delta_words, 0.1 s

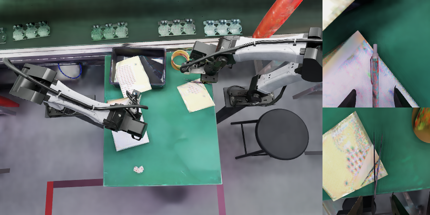R 180 841 332, -9 100 0, 10 1 99, 37. L -134 881 182, 15 91 37, 92 1 -39, 49. Camera 889, -1 97 23, 100 1 0

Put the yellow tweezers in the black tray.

R right 0 tipaway 0 close 1 L right 2 down 3 tipleft 1 close 3
